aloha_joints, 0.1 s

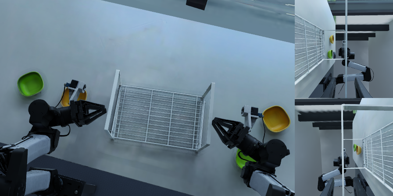R joints -4 96 24 70 -72 89, 321 -175 168, 39 92 0, -1 0 -100, 32. L joints 10 82 13 65 75 -87, 270 190 173, 41 -91 -2, 0 -2 100, 32. Camera 59 -15 1057, 31 8 -95, 25 -97 0
[0.168, 1.427, 0.234, 1.143, 1.309, -1.524, 0.34, -0.078, 1.673, 0.427, 1.221, -1.257, 1.553, 0.34]

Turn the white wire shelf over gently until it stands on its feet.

[0.052, 1.456, 0.259, 1.165, 1.172, -1.550, 0.35, 0.000, 1.671, 0.405, 1.272, -1.157, 1.581, 0.35]
